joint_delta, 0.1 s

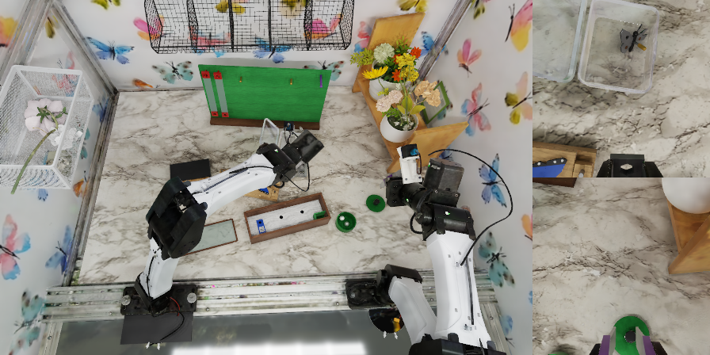R joints -16 48 43 -41 -12 -12, 259 -325 175, 70 6 -71, 8 -100 0, 31. L joints -53 120 99 -42 -20 -45, 356 -62 117, 55 -14 -82, -9 -99 11, 20. Camera -91 16 901, 45 -1 -89, -3 -100 0

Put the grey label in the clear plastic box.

R500500500500500500498 L519518476685417624495
